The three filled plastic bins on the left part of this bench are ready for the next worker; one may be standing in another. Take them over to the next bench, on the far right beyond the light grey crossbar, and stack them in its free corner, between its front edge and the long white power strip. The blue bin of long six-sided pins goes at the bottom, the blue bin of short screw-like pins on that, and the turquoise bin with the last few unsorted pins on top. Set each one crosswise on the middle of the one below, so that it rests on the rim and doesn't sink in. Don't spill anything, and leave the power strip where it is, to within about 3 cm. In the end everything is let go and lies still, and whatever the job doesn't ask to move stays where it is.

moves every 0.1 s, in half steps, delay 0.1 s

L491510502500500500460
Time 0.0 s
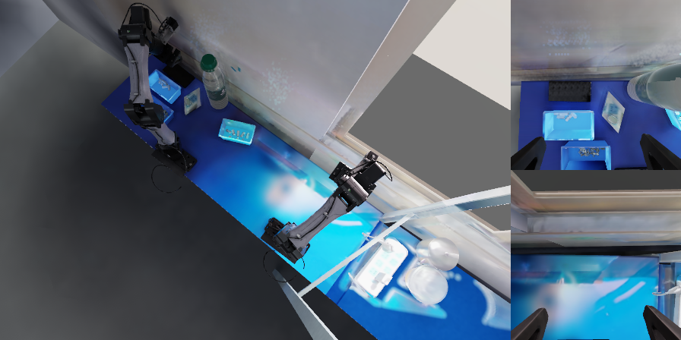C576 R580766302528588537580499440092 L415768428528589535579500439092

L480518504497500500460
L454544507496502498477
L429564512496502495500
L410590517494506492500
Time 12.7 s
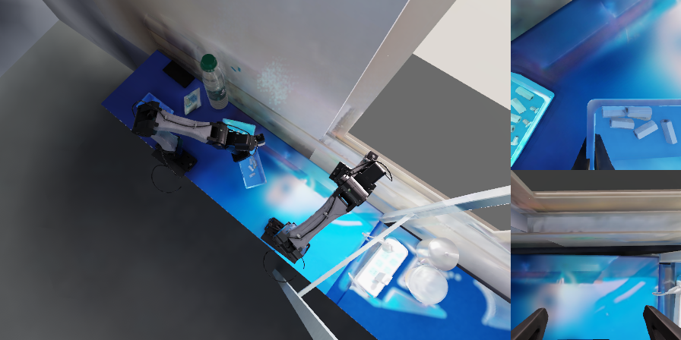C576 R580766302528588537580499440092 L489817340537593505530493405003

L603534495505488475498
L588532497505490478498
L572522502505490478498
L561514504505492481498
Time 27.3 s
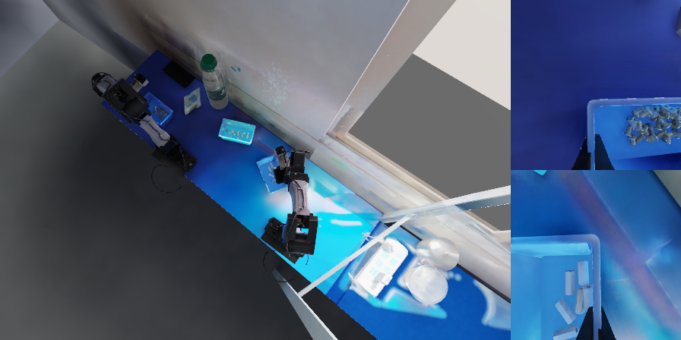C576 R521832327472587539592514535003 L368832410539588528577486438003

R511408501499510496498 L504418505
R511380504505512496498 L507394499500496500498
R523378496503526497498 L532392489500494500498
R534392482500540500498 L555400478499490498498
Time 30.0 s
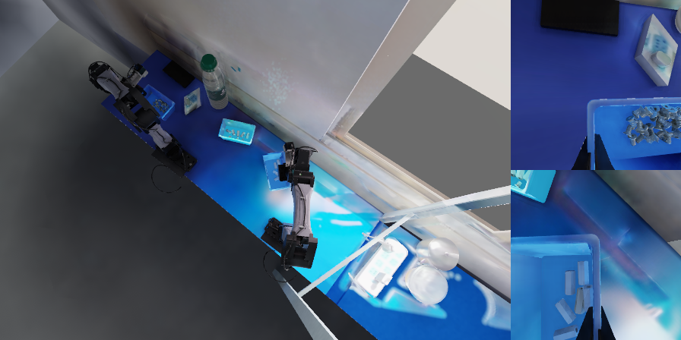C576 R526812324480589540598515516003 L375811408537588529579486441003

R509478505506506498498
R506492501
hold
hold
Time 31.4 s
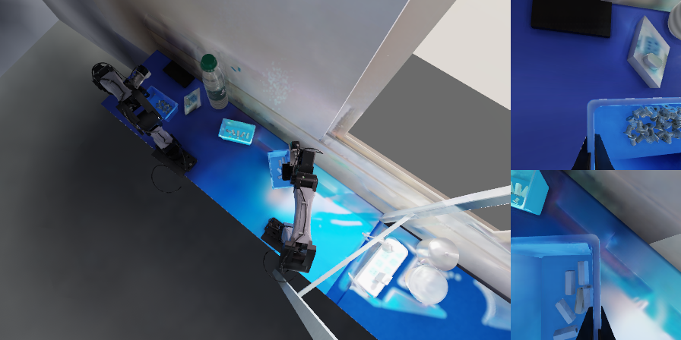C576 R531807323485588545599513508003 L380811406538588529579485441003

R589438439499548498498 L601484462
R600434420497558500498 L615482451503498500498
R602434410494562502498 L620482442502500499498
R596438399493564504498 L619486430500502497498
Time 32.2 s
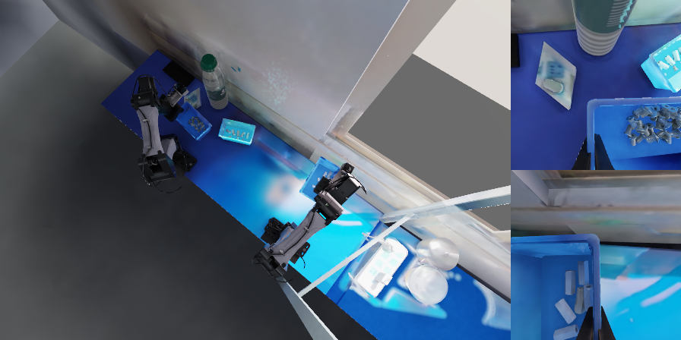C576 R566780298524585548581510442003 L420805384544585529568490427003

R578450394493566511498 L551504455491506505498
R578456394493564514498 L542506473494504508498
R581460391496564514498 L540502485499502506498
R580462387498564510498 L546496496504502505498
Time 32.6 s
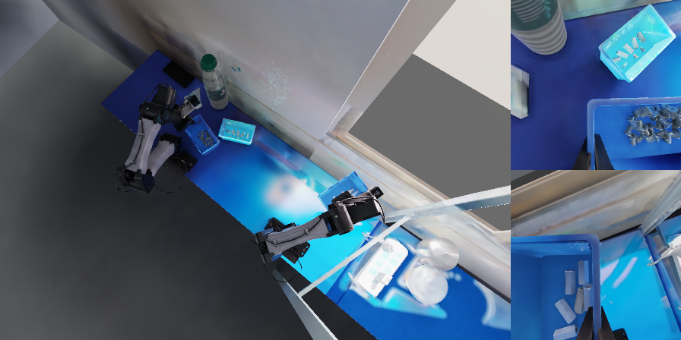C576 R581767279541584534551510414003 L432805370547587515555484418003

R579464382499564508498 L554492505510500502498
R576470379501562504498 L571486514513502500498
R580476374503562503498 L585484518517500496498
R575486365504560505498 L607484516518498493498
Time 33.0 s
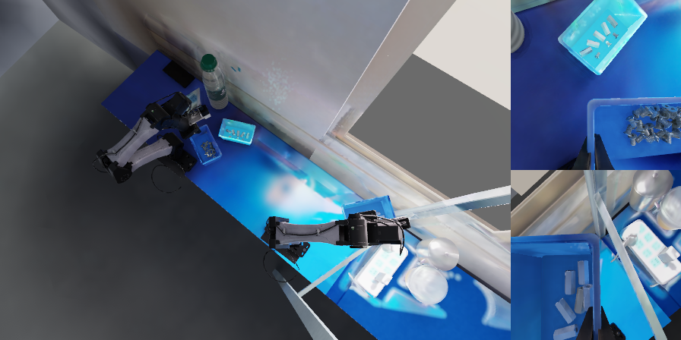C576 R593758258552584516515510402003 L438806361545589503543482412003

R574492361504556505498 L627482512518496490498
R565506353505552506498 L652480501520494486498
R556520352505548509498 L674476491520492481498
R544540349506542511498 L693470482521490472498
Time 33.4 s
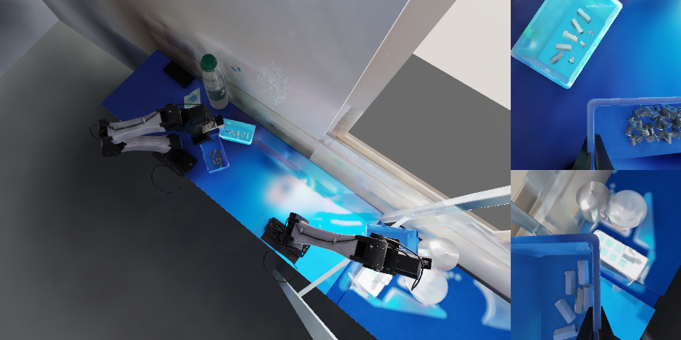C576 R603754234556583499482511402003 L450810353536593497533485407003

R539554350506538511498 L708464475517488465498
R529576354506532511498 L713472474515486462498
R530586355502526506498 L711480473512488459498
R525604365500520503498 L702492480511486460498
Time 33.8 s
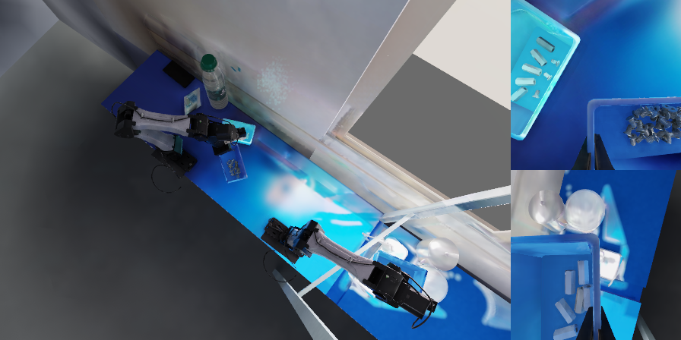C576 R605760210549586489457513411003 L470815344531595499530489405003

R520626371500514503498 L690500485511488460498
R518644381498508504498 L671506496511488463498
R518650387496506501498 L656508500511488463498
R517652395495504497498 L633506507511488463498
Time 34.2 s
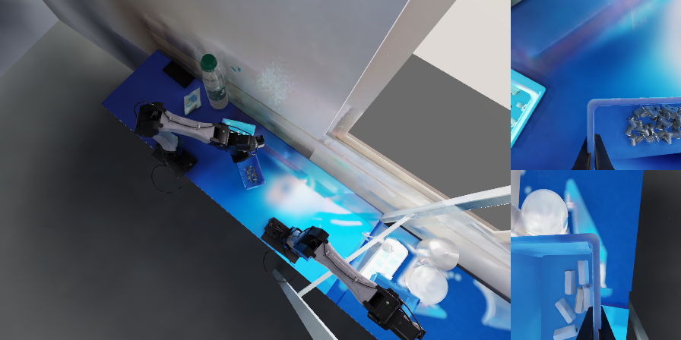C576 R602777191543589484444512418003 L487822339533594500532489406003

R516654401493504495498 L619504508511490463498
R515646412492502494498 L601494512510490465498
R517640423492500491498 L590492514510492468498
R518626441492500491498 L578486516510492471498
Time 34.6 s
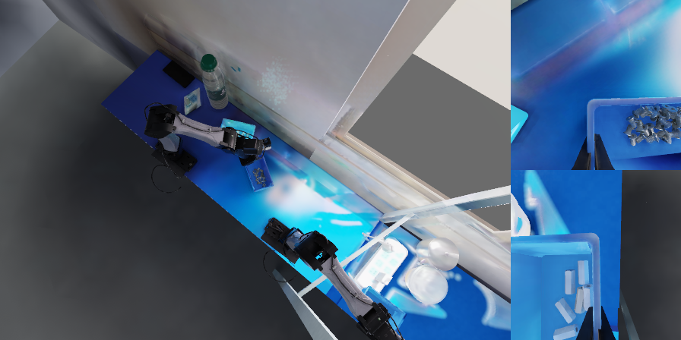C576 R599799179540590481437511423003 L494827338536593501533488406003

R520616452492498491498 L571482516511492473498
R522598466494496492498 L565480516511492473498
R521588475496496493498 L564480517511492475498
R518570485498496494498 L562482516511494475498
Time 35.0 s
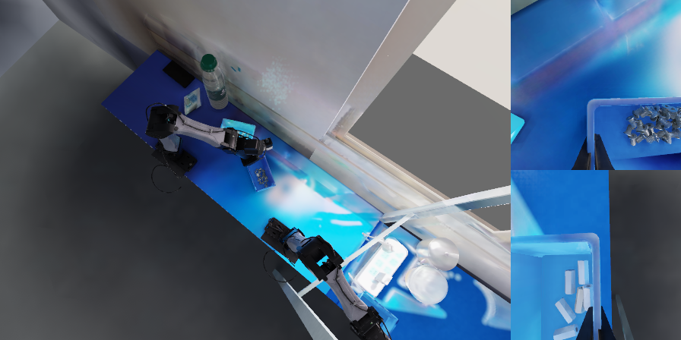C576 R599814172541588477435510425003 L496828338538593501534487407003

R515560490499496496498 L561482517511494475498
R513550497 L561482517511494475498
R511544501503494497498 L561482517512494477498
R508544504504494499498 L561482517512494477498
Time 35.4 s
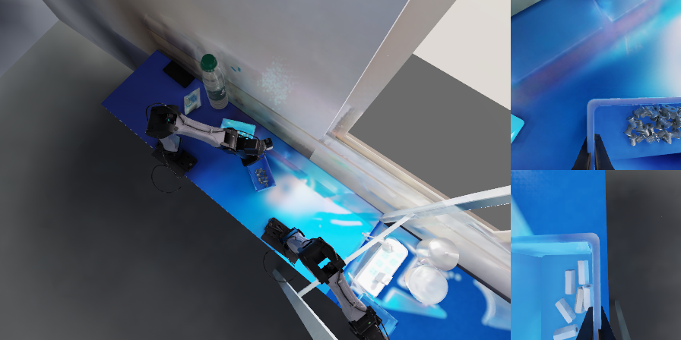C576 R600817170542587474435509425003 L496828338538592501534487407003

R506544508506494501498 L558482517512494477498
R506546508507494502498 L560482515512494477498
R505546509507494502498 L560482515512494477498
R505546509507494502498 L560482515511494478498
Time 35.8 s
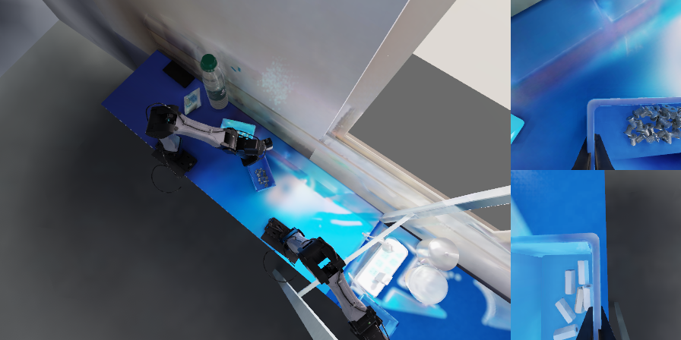C576 R600817170543586474435509425003 L496828338538592501534487407003

R505544509507494502498 L559482518511494478498
R505544509506494501498 L559482518511494478498
R505544509506494501498 L559482518511494478498
R505544509507494502498 L559482518511494478498
R505542509507494502498 L559482518511494478498
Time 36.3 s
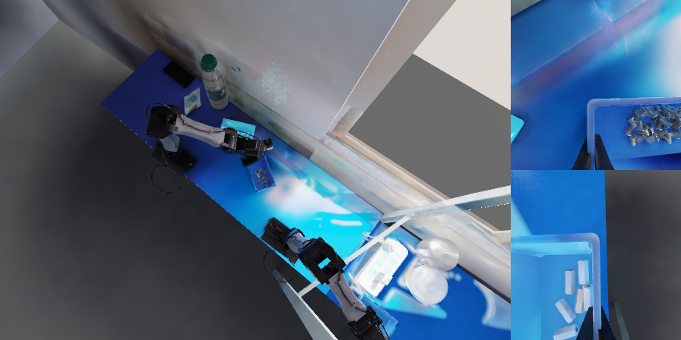C576 R600817170543586474435509425003 L496828338538592501534487407003

R505542509507494502498 L558480517509494477498
R505542509507494502498 L554474512506496476498
R505542509507494502498 L544476505505498481498
R505538509506494501498 L534480503503498485498
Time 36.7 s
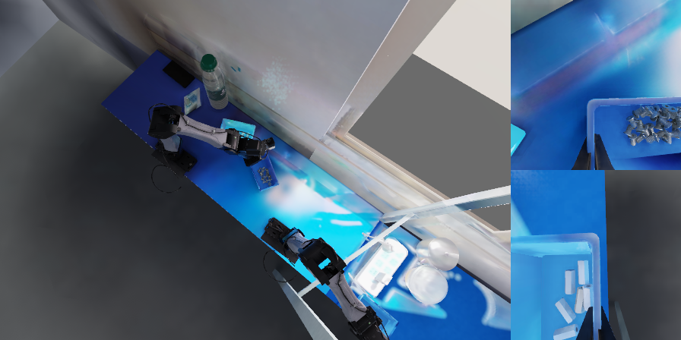C576 R600818170542587474435509425003 L499828339541591505535489407003

R505524509504496499498 L531482503503498485498
R505506503 L529484504501498486498
R507498499 L528484503501498486498
R506498501 L527484504503498487498
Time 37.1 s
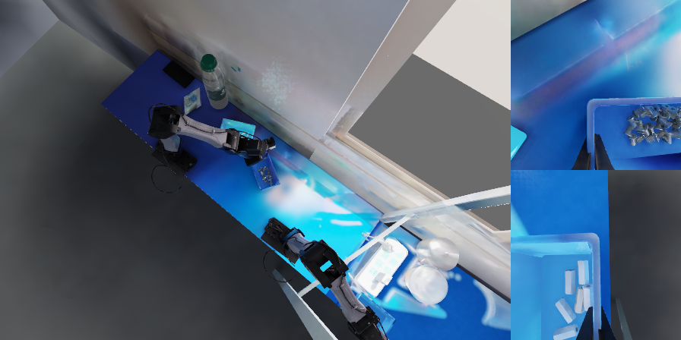C576 R600822171541588477435511425003 L500827340542591505535489407003

R506498501 L525484502503498487498
R506500501 L527484504501498489498
R504500502 L527486504501498489498
R506500501 L525486502501498489498
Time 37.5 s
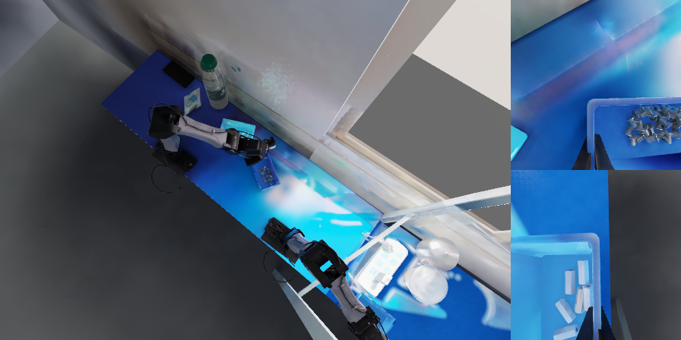C576 R600822170542588477435511424003 L500827340542590506535490407003

R504500502 L524486501501500489498
R504500502 L525486502501498489498
R504504505 L525492502501498489498
R505510506 L527496501501498489498
R505514509500496500498 L528500503501498489498
R503518510501496502498 L528504503501498489498
R505518509 L525502502501498489498
R506522508 L525502502501498489498
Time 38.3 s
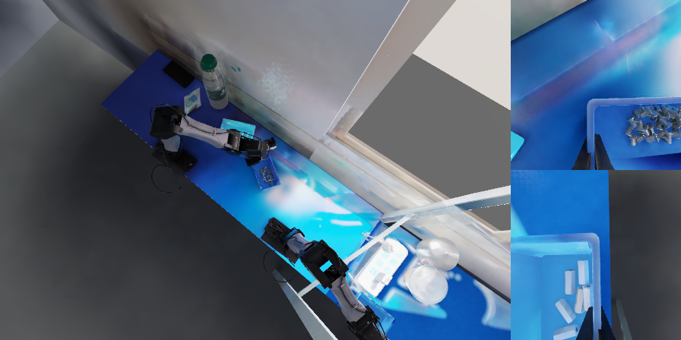C576 R600824171542588477435511424003 L501829340542590506535490407003

R505524506 L521504503501498489498
R507520505 L519504505501498489498
R507518505 L517506504501498489498
R507518505 L514512504501498492498
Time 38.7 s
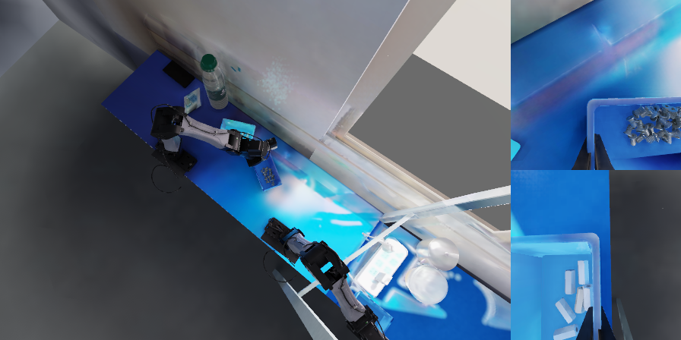C576 R600827171541588477435511425003 L502829340544590506535489407003

R507522505 L509516505502498493498
R507520505 L507518505
R507520505 L505518506
R507518505 L507516505501498494498
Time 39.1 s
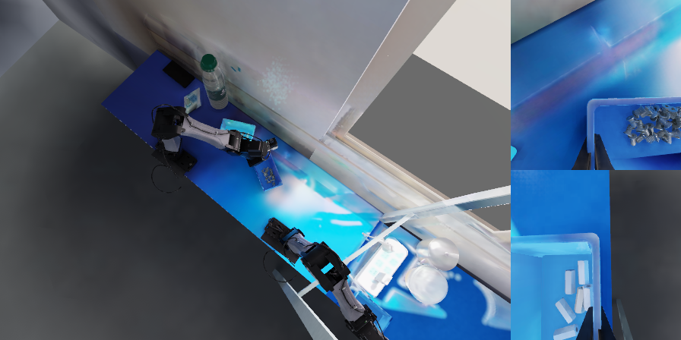C576 R600829171541588477435511425003 L503830339545589505534488407003

R507520505 L508516506502498493498
R507520505 L507516505502498493498
R507520505 L507516505
R507520505 L507516505
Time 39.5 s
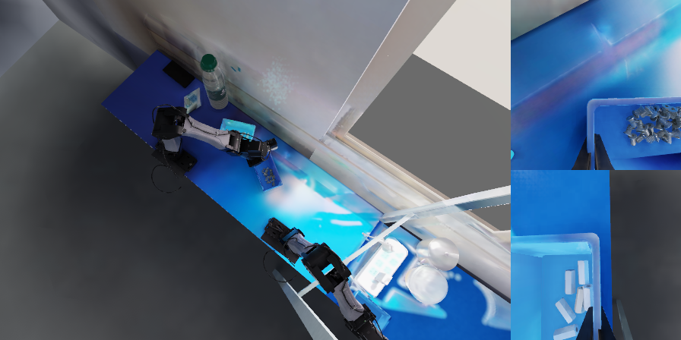C576 R600831171541588477435511425003 L503831339545589505534488407003

R507522505 L507520505
R505522506 L505520506
R504526507 L502522506
R500500500500500500498 L500500500500500500498
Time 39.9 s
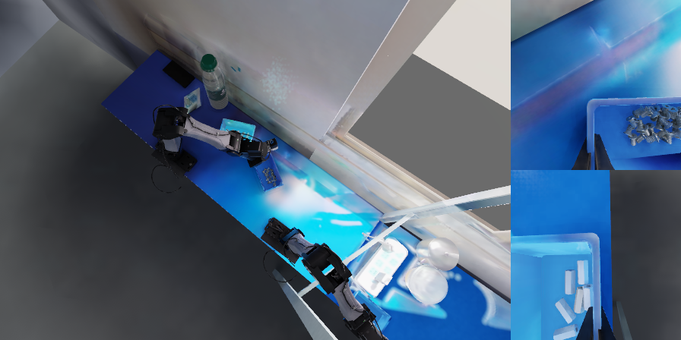C576 R600832171542588477436511424003 L504832339547588505534487407003

L500500500
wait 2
R500502500500500500534 L500500500500500500534
R500500500500500500534 L500500500500500500534
R500502500500500500522 L500500500500500500522
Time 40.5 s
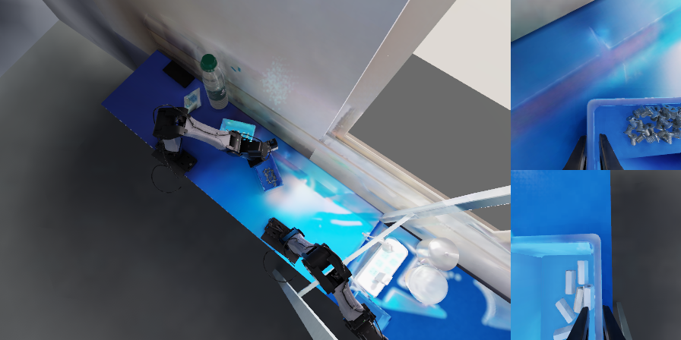C576 R601832171543587477436511424024 L504832339547588505534487407024

hold
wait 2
R497490503 L497486500
R495476504 L496474501
R491438508501500502515 L492434499500500500514
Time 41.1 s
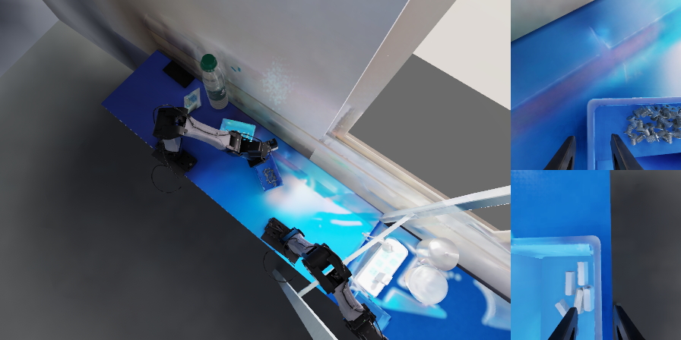C576 R601832171543587476436511424035 L504831339546588505534488407035

R486400509501500502514 L486398499499500498514
R483352527496484498507 L444386518497480497508
R482322547491468495500 L401398538494460499500
R477322582492456496500 L355434560495448507500
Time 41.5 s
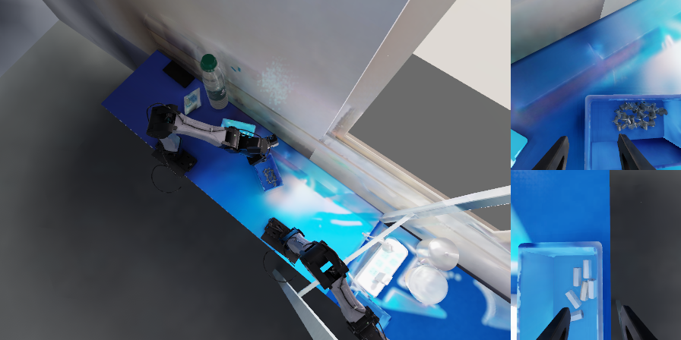C576 R600820171543587477438510423049 L503818340549587505537485408049

R479338609495448497500 L330470577496444514500
R477360631500446500500 L313496585497444518500
R478370646500444500500 L314500589498444517500
R481374659500442500500 L317498587500446516500
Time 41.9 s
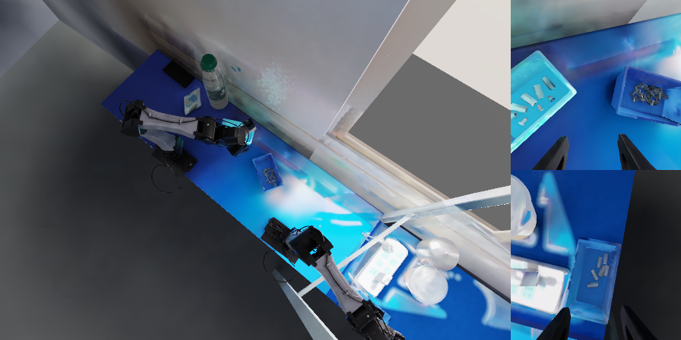C576 R598795181551584481455507411049 L481807349547587513558480421049

R482376666499442498500 L318500581500448516500
R474386672497442500500 L318506581503448519500
R467396676497444500500 L314510579502448522500
R458412681497442500500 L320512577505446525500
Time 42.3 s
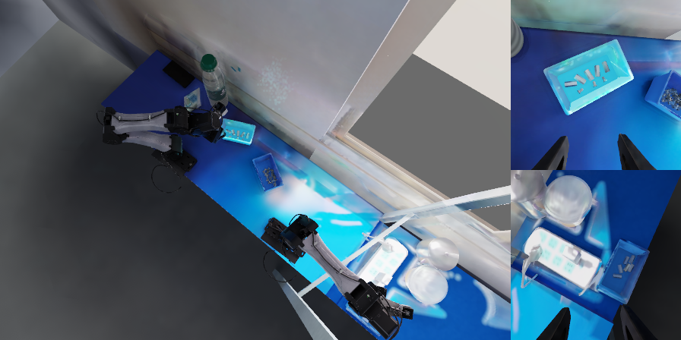C576 R598777202557582492481503402049 L456802362543587523578478441049

R452422683494442499500 L326514569505446527500
R442444686496440501500 L347516554504456530500
R436458686494438502500 L367514543503462529500
R425482682494438505500 L390506534502472524500
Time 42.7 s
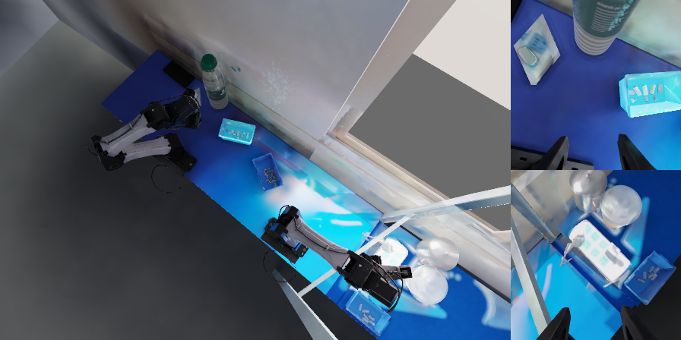C576 R594766228559581505511498401049 L431800375525589539595484474049

R419502674494436508500 L406498531503476519500
R407530660493438514500 L418492532504480517500
R400552643491440520500 L424486537504482515500
R397566627489442525500 L427484540503484513500
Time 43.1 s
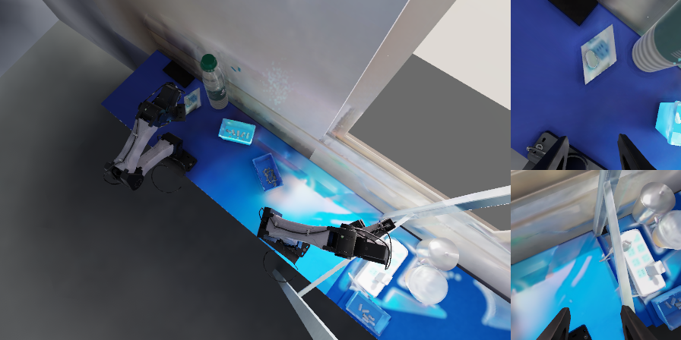C576 R585765258553581525549495413049 L414800382505590544600494501049

R399568613489444525500 L429484546505484512500
R397568598489448525500 L437484550508490509500
R398566590489450522500 L443482553511492507500
R398566587491450520500 L450480552512496505500
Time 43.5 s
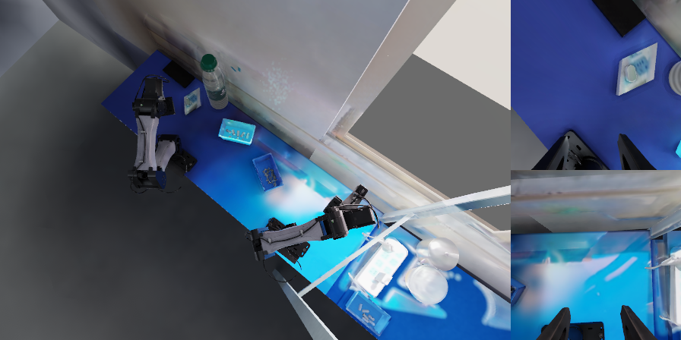C576 R570775280530587539580500440049 L400799386491591541598500521049

R403566586491450518500 L456480550514498504500
R405566586494450515500 L468484542514502504500
R408566590496450514500 L478484536514504504500
R408572590496450511500 L490486529511508504500
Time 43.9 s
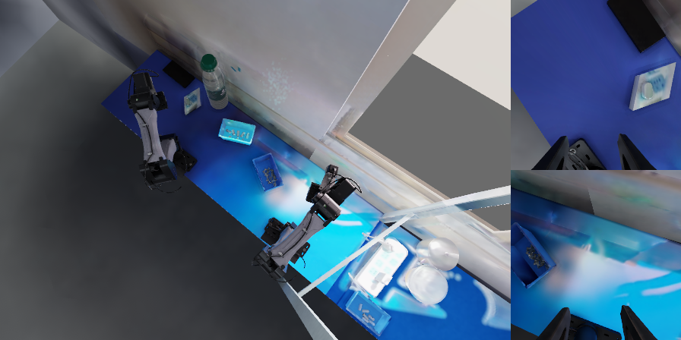C576 R552786296504591542596508473049 L392798391486590541596501529049

R408574592500450510500 L498486525510508502500
R409578588504454507500 L499488521510508502500
R413572583509456505500 L500490518510506502500
R422562572515460503500 L501490517510506502500
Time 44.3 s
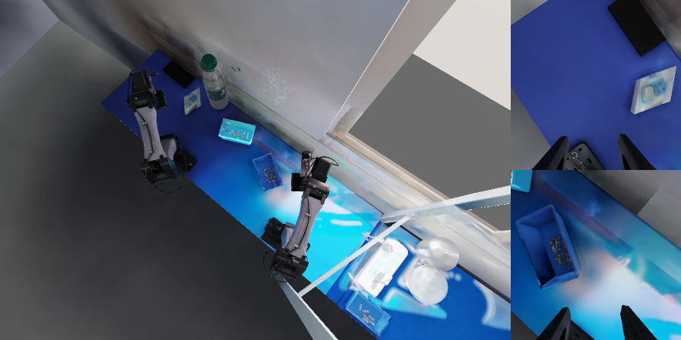C576 R536800310486592536599514505049 L392797392486590542596502528049

R432556565518464503500 L501490517510506502500
R447550552517470502500 L500490516508506501500
R455544543516472500500 L500490516508504501500
R469528531516478500500 L500490516508506501500
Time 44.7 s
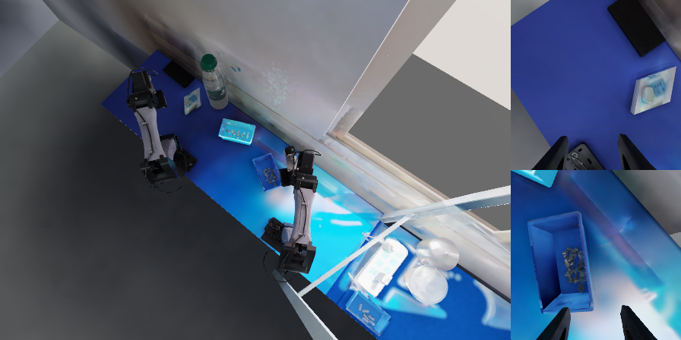C576 R526811318478590536596514523049 L392797392486590542596502528049

R477520522513482500500 L500490516508506501500
R485508513508488501500 L500490516508506501500
R487504506506490501500 L500490516508506501500
R487504500501492502500 L500490516510506502500
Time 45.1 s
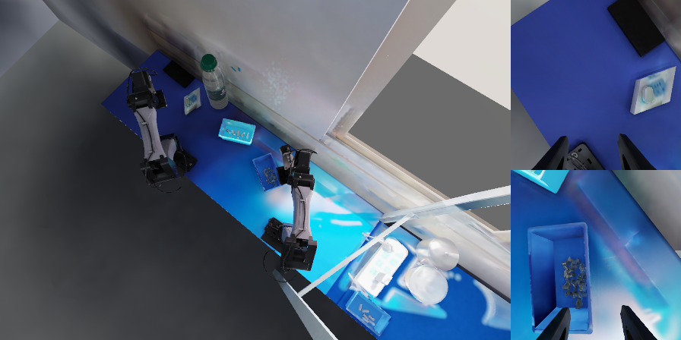C576 R524814322476588540595512530049 L392797392486590542596502528049

R488504495498492501500 L500490516510506502500
R486506493498494501500 L500490516510506502500
R486504493498494501500 L500490516508506501500
R488504492498494501500 L500490516508506501500
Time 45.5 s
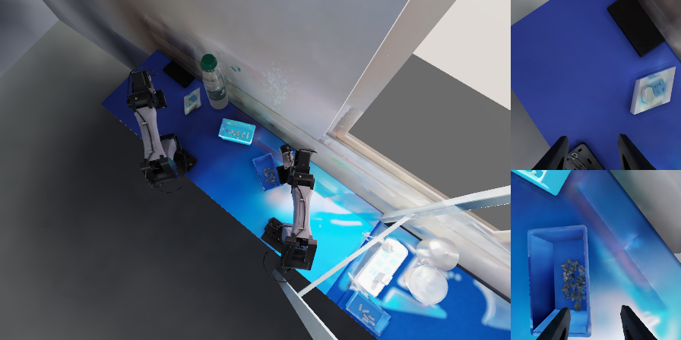C576 R524814323476588541595511530049 L392797392486589543596502528049

R488504492 L500492513507504502500
R488504492 L502492512507504502500
R488504492 L502492512507504502500
R488504492 L499494511507502502500
R488504492 L498494510507502502500
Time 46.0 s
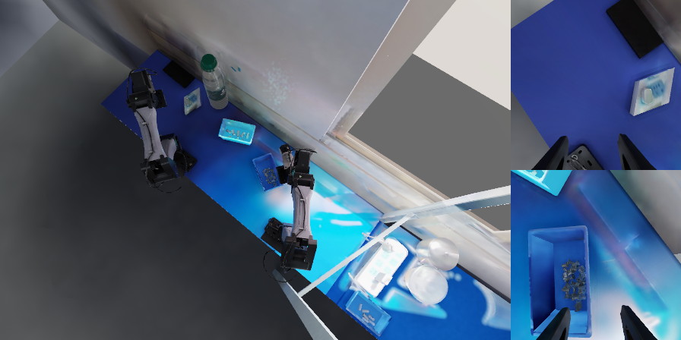C576 R524814323476588541594511531049 L392797393486589544596501527049

R491504492 L499494508506502501500
R494502492 L499494508506502501500
R496502495 L501494507506504501500
R498500494 L502494509506504501500
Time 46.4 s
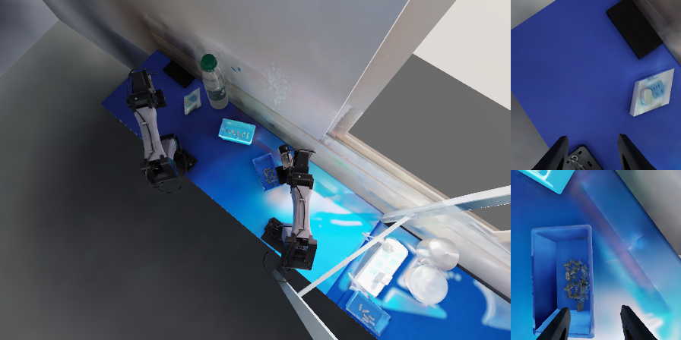C576 R523814322475588540594512532049 L392797393486589544596501527049

R498500494 L502494509506504501500
R498500494 L502494509506504501500
R498500494 L502494509506504501500
R499500496 L502494509506504501500
R499500496 L501494507504504502500
R499500496 L499496506
R499500496 L501498504
R499500496
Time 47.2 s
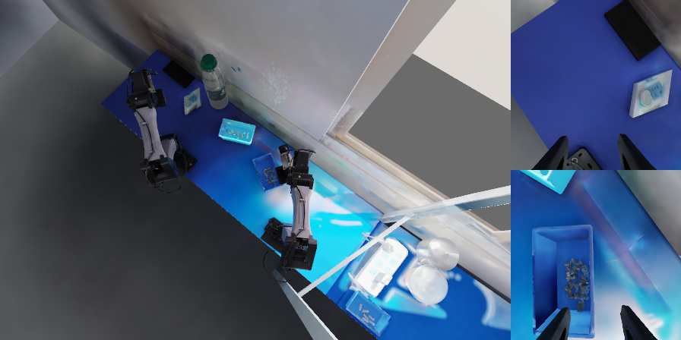C576 R523814322475588540594512533049 L392797394487588545597501526049

R499500496
R496506498
R493514501
R486530512
R484542524
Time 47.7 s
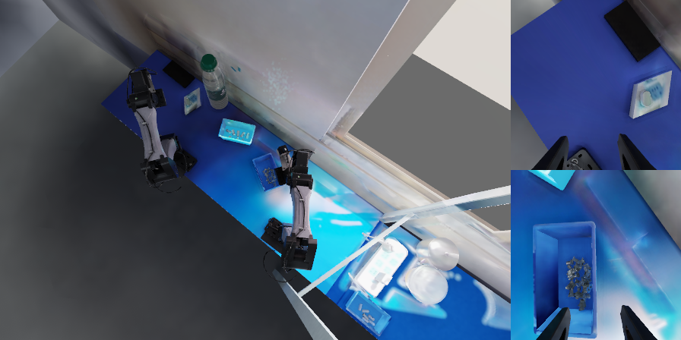C576 R522816321474589538593513534049 L392796394487588546597501526049

R485554536
R490560542504506499500
R495554544507508499500
R497546547509508498500
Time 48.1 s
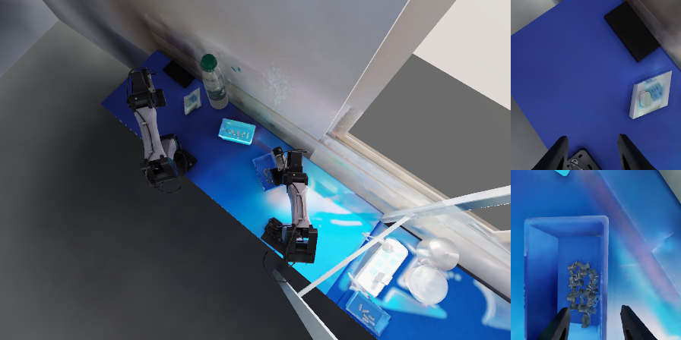C576 R518825322472589535592515537049 L392796394487588546597501526049

R500534544510508497500
R503528541509508495500
R507520533507510496500
R509516526506510495500
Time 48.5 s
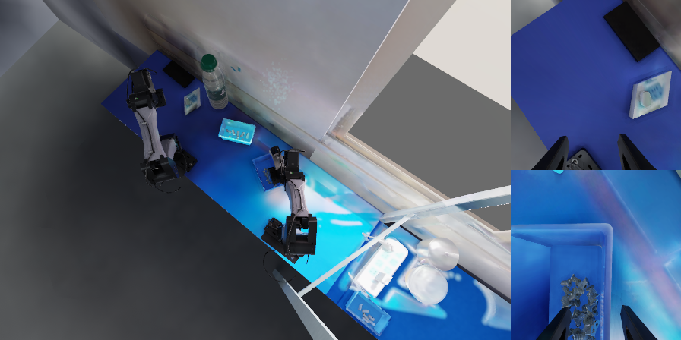C576 R516831326471589536592515537049 L392796394487588546597501526049

R511510522505510496460
R511508517503510495460
R513506515502510496470
R513506513502508496491
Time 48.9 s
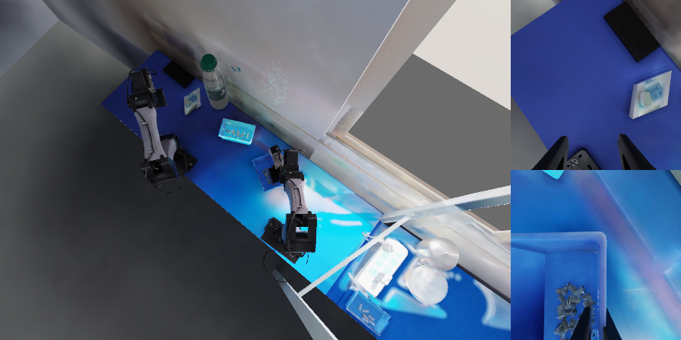C576 R516832327471588538592514537006 L392796394487588546597501525049

R512506511501508494500
R512506511501508494500
R512506511501508494500
R512498511502508496498
R512490511502508496498
R512468511502508496498
R512446508502508496498
R515414508502512496498
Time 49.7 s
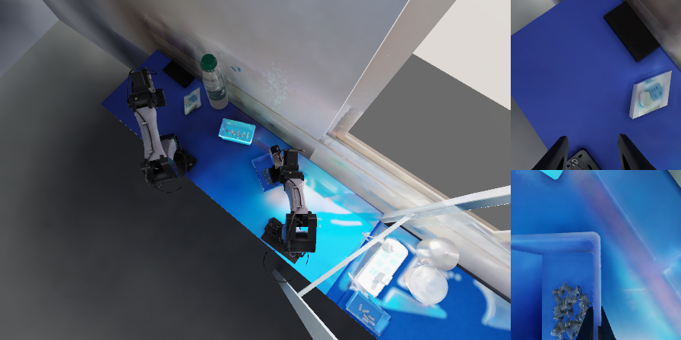C576 R516832327472588537592514536003 L392796394487588546597501525049

R513384510505514496498
R526378507506528498498
R536392496502542499498
R537424485497542500498
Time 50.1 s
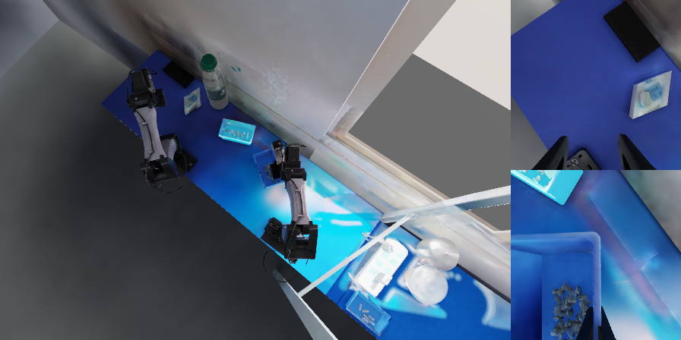C576 R517818329475588541594513531003 L392796394487588546597501525049

R537446485494538499498
R529462491499528498498
R524466501503520497498
R519466507506514498498
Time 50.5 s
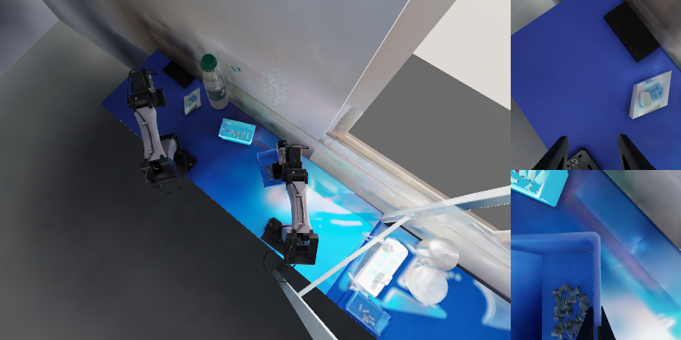C576 R520814326480590539597514518003 L392796394487588546597501525049

R517466512509512498498
R517464514509510498498
R518464516510510497498
R518464516512510498498
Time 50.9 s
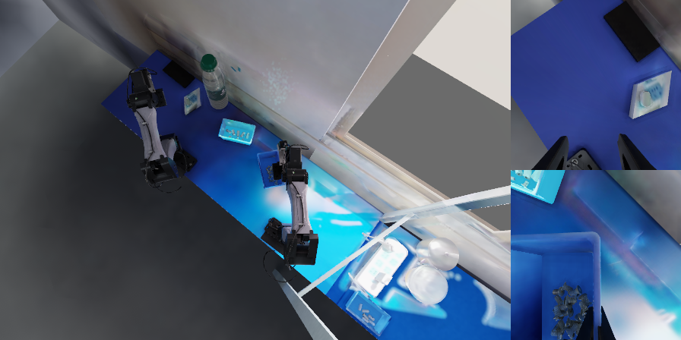C576 R520814325480590538598514517003 L392796394487588546597501525049

R517464517512510498498
R517464517512510498498
R516464516512508498498
R516464516512508498498
R516464516512508498498
R516466516512508498498
R516464516512508498498
R513468515510508497498
R510474512509506498498
